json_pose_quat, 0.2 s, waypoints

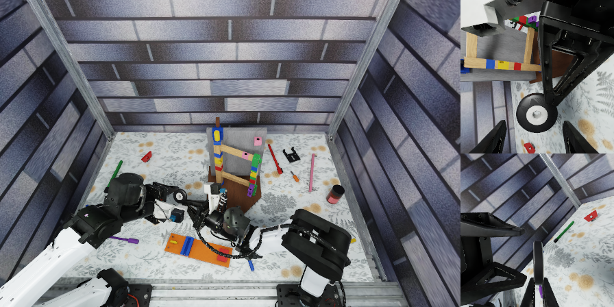R 231 88 200, 50 87 7, 68 -34 -65, 9. L 236 124 230, 58 -55 -60, -64 15 -75, 60. Camera -122 -53 875, 64 0 -77, 0 -100 0
{"right": {"position": [0.231, 0.088, 0.200], "rotation": [0.562, -0.673, -0.118, -0.467], "gripper": 0.009}, "left": {"position": [0.236, 0.124, 0.230], "rotation": [0.103, -0.484, 0.752, -0.435], "gripper": 0.060}}

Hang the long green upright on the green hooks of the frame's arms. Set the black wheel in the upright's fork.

{"right": {"position": [0.232, 0.086, 0.202], "rotation": [0.564, -0.670, -0.116, -0.469], "gripper": 0.000}, "left": {"position": [0.217, 0.140, 0.244], "rotation": [0.098, -0.483, 0.756, -0.432], "gripper": 0.061}}
